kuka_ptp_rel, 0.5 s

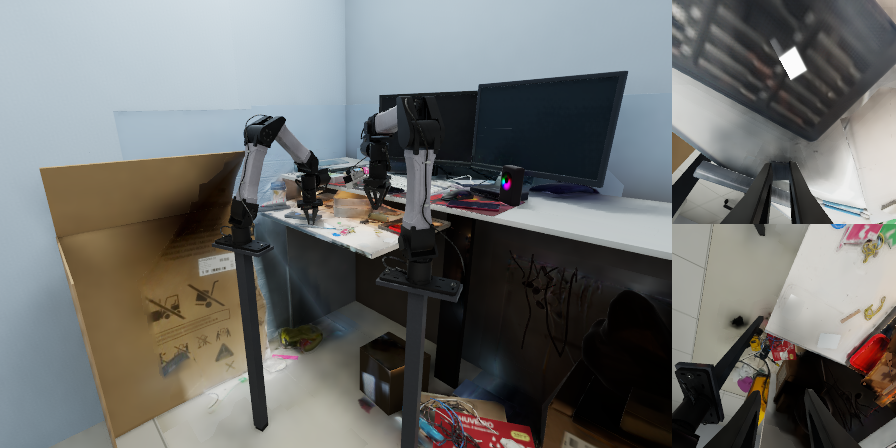R joints 44 91 81 -78 0 -51, 199 -106 158, -1 2 -100, 100 10 0, 42. L joints -13 109 68 -47 2 -51, 327 238 13, 1 -1 -100, 62 -79 2, 16. Camera -828 -527 450, 83 46 -31, 48 -88 -2

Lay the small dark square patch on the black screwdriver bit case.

R: GRIP(42.1)
L: PTP_REL {A1 -0.05, A2 -2.55, A3 3.46, A4 -6.17, A5 -0.09, A6 0.11}
L: GRIP(11.1)
